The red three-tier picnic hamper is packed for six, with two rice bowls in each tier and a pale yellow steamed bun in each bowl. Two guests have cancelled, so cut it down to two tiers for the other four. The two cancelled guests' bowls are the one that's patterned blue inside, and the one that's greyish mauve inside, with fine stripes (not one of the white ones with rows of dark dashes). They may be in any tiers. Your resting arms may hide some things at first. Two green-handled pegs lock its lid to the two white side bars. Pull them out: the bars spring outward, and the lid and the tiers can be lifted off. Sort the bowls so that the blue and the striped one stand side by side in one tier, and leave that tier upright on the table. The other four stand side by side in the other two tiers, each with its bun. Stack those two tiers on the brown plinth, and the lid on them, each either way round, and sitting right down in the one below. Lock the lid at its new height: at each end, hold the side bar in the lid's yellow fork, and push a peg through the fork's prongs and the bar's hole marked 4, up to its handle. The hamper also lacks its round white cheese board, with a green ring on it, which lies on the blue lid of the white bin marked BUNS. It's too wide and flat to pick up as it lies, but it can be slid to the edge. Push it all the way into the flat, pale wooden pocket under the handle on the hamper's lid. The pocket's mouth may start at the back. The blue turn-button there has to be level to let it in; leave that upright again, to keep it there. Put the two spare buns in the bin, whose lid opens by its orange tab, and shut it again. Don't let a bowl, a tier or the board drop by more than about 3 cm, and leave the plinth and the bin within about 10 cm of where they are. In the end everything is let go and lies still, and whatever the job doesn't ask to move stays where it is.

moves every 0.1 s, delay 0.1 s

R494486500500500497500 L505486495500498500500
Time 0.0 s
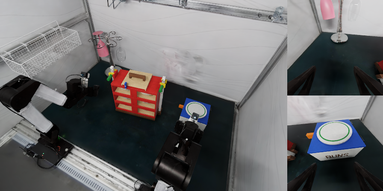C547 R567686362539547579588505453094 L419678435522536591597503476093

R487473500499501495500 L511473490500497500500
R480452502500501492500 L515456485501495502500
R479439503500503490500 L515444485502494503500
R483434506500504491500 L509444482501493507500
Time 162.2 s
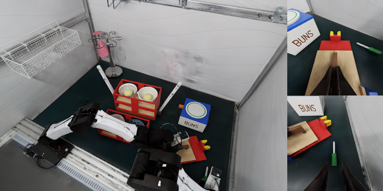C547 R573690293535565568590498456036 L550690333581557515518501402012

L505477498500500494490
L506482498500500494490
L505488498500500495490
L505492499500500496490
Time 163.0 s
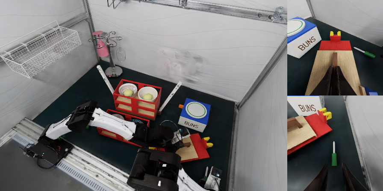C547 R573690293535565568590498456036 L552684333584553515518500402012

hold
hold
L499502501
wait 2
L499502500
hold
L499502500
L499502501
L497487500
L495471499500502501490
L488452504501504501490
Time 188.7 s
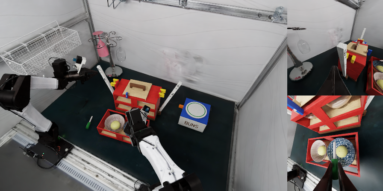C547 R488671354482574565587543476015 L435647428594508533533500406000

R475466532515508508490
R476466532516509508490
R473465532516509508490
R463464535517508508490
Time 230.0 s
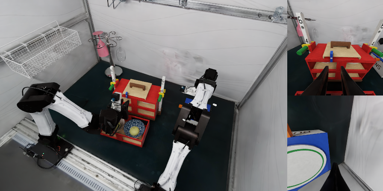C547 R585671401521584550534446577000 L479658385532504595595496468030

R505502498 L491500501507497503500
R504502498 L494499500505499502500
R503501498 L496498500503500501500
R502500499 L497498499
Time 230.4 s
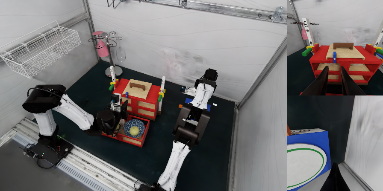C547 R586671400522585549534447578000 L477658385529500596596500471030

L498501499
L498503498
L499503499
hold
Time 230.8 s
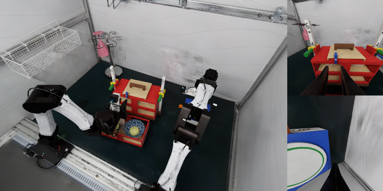C547 R587671400522585548534447578000 L476658385528499596596500472030

hold
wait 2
R499508501 L503499505
R498516501 L505499510
R497522501500499501500 L507499515
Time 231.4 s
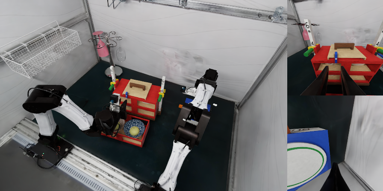C547 R587672400523584549533446577000 L477658386529499596596501471030

R496526500 L508499518
R497520502 L511499518
R498517503 L513499517500502499500
R497515502 L513500515
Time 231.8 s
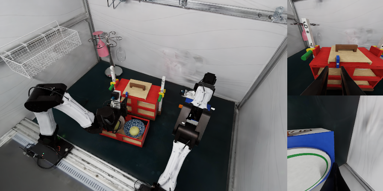C547 R586678400522585548534447578000 L477658391529499596596500471030

R496515500 L512500514
R494512495 L511499509
R492507490 L509499505
R490504485 L507499502
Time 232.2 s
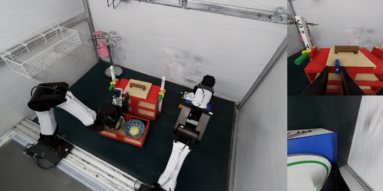C547 R587681400523584550533445577000 L479658394530499596596500470030

R487505480 L506500502
R486505477497499502500 L506500502
R486505476497499503500 L505500502
R488505479497499503500 L504499502
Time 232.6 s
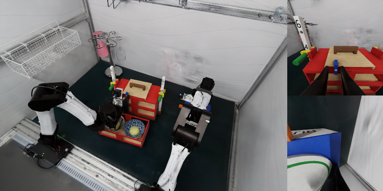C547 R585681397524583551532444576000 L480658394530499595595500470030

R489504480497499503500 L502499502
R489504481497499503500
R488504481496499503500
R489504482496499503500
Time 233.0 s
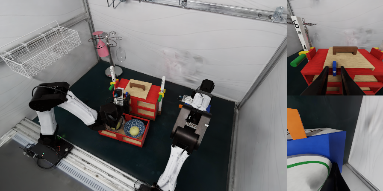C547 R584681394524583551532444576000 L480658395530499595595500470030

R489504482497499503500
R488504481497500503500
R488504481497500503500
R490504484497500503500
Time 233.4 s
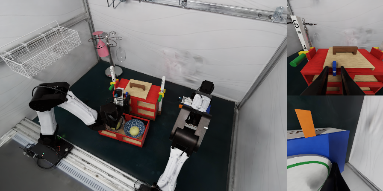C547 R583681391524583551532444576000 L480658395530499595595500470030

R491504487497499503500
R492504488497499503500
R492504488497499503500
R492504488497500503500
R492504488497500503500
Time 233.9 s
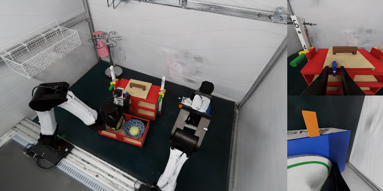C547 R582681391523583551532444576000 L480658395530499595595500470030

R493504490497500503500
R494504493497499502500
R495504495497500502500
R496503496
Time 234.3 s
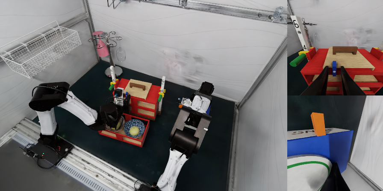C547 R581681389523584550533445577000 L480658395530499595595500470030

R497503497
R498502498
R498502499
R499502499
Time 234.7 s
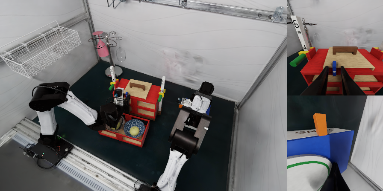C547 R581681389522584550533446577000 L480658395530499595595500470030

R499502499
R499502499
R499502499
R500502499
R500502499
R500502499
R500502499
R500502499
hold
R499502499
R499489501 L500500500500500500470
R499477502 L500500500500500500470
R500464503501499500500 L500500500500500500489
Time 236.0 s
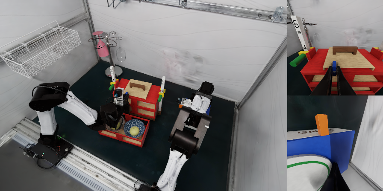C547 R580681386520587545535451580000 L480658395530499595595500470007

R504452509505499497500 L501500499500501500494
R508447510514496495514 L501500500500501500494
R511445508522493494505 L501500500500501500494
R512448499528491494507 L501500499
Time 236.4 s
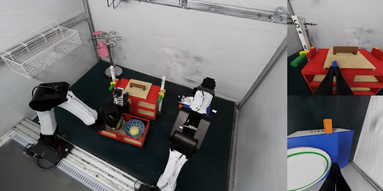C547 R578674384516588544535453581008 L480658395530499595595500470008

R517447494534489492500
R517448495538488490520 L501500500496501488493
R515448498540487488516 L501500500492501477494
R511449499541487486523 L500500500487501460493
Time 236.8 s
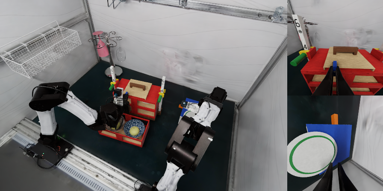C547 R580671371510577563535438570027 L480658395530500595595487471008

R509449498542488483516 L501500499483501448493
R505450494542489482521 L501500499480501438494
R503451491542489480514 L501500500478501431494
R499453489540490479514 L501500500477501429494
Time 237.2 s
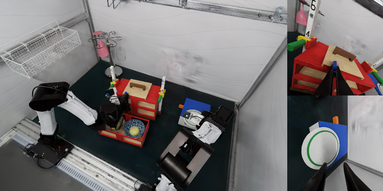C547 R579671361508558581533422553052 L480658395529500596571433478008

R496455487538490478507 L500500499477501429493
R493458487535490477505 L501500499480501437493
R493461487533491477500 L501500500482501446493
R493466491530492477500 L501500500486500458494
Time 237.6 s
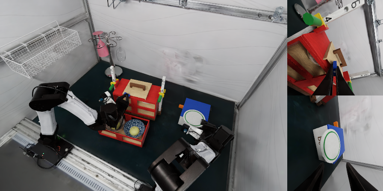C547 R574674352507539592528411536058 L480657395530501596520402494008

R494469493527492476500 L501500499489500467493
R497474499524493476500 L501500499493500480493
R500481501521494476500 L501500499496500489493
R503486505518495477500 L501500500498500495493
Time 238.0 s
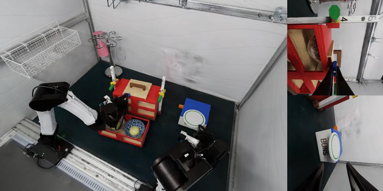C547 R571678349505528596522406526058 L480657395530501596501400501008

R505488508517497476500 L500500500499500497493
R508484509516498476500 L501500499499500497528
R507482509516498477500 L501500499499500497528
R508473508515498478500 L500500500499500498520
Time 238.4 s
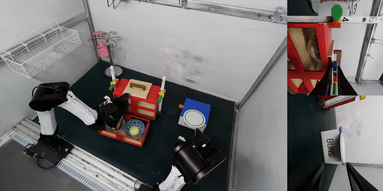C547 R571685349505523597516404521058 L480657395530501595497400502034

R506469507513498480500
R505466506512499482500
R504469505510499485500
R503472504509499486500
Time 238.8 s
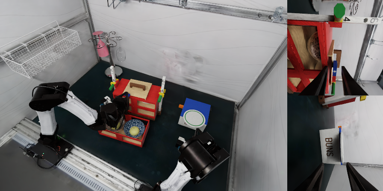C547 R572684350506518598511402518058 L480657395530501595496400502034

R503474504509499487500
R502475504508499488500 L495499490502499502500
R502478503507499489500 L491499480502499502500
R502482502506499491500 L484498474502498503500
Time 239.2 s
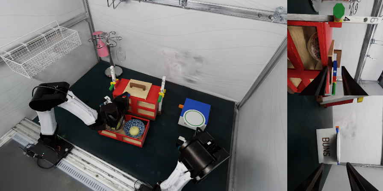C547 R572681351506514599505401514058 L480657392531501595498400501034

R502485502505500492500 L480497470501498503500
R502488501503500494500 L469487488
R502493501502500496500 L460478505499497499500
R502496500 L462480512499497500500
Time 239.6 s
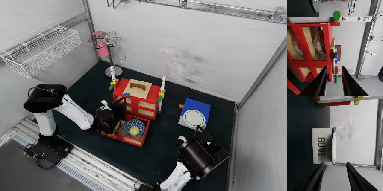C547 R572678351506510599500401510058 L475655387532501595501400501034

R501500500 L460485516498497501500
R501502500 L461495515497499503500
R501502500 L460500513496501504500
R501502500 L459502512495501503500
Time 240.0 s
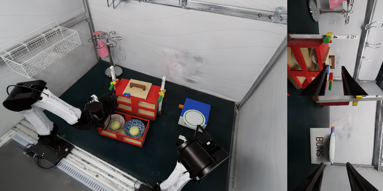C547 R572677351506510599499400510058 L461649392528503596500400503034

R501502500 L459506510495502503500
R501502500 L461511508495502504500
R501502500 L474512504496502504500
R501502500 L480514502496502504500
